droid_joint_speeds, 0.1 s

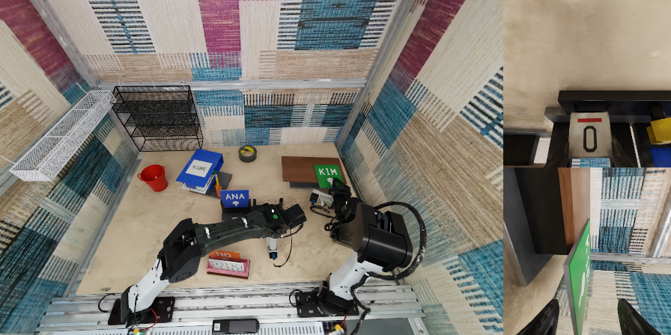R joints -23 103 24 72 -19 -93, 404 -419 105, 99 -8 -10, 10 0 99, 59. L joints -68 135 117 -59 -27 114, 267 -134 57, 51 0 -86, -2 100 -2, 36. Camera -66 -59 784, 65 -1 -76, -3 -100 -1

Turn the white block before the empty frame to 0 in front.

[0.00, 0.00, 0.00, 0.00, 0.00, 0.00, 0.39, -0.01, -0.03, -0.02, 0.00, 0.00, -0.02, 1.00]
